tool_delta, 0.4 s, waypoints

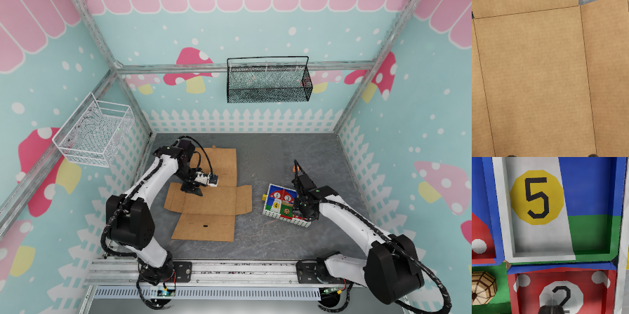R 276 818 305, 8 98 17, 95 -3 -32, 4. L -151 745 381, 36 93 -6, -18 1 -98, 45. Camera 881, -1 80 59, 100 1 0

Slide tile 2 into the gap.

R487493513501492497496 L500500500500500500499
